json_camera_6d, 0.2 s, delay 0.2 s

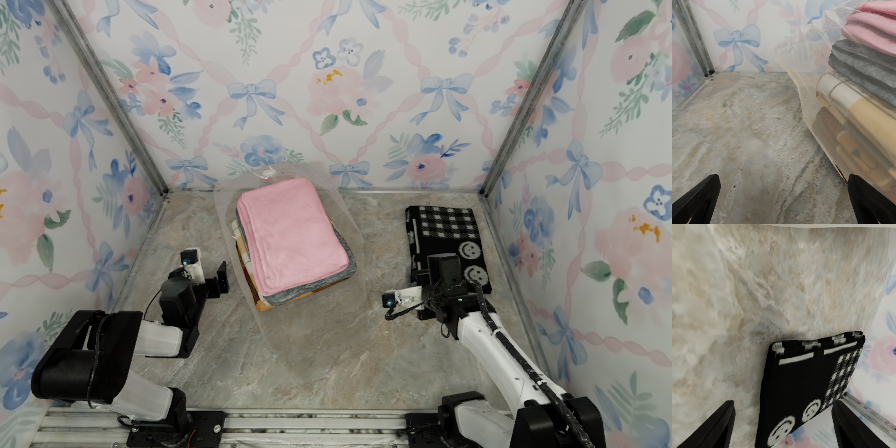R 216 166 858, -7 3 100, -11 -99 2, 68. L -355 116 917, -7 -56 82, 100 -4 6, 91. Camera 881, 0 -63 -78
{"right": {"position": [0.216, 0.166, 0.858], "rotation": [-0.991, 0.113, -0.069, -0.115, -0.993, 0.020], "gripper": 0.068}, "left": {"position": [-0.355, 0.116, 0.917], "rotation": [0.005, -0.824, -0.566, 0.998, -0.036, 0.061], "gripper": 0.091}}

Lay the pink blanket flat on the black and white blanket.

{"right": {"position": [0.213, 0.174, 0.856], "rotation": [-0.990, 0.107, -0.091, -0.111, -0.993, 0.044], "gripper": 0.069}, "left": {"position": [-0.355, 0.116, 0.917], "rotation": [0.005, -0.824, -0.566, 0.998, -0.036, 0.060], "gripper": 0.092}}
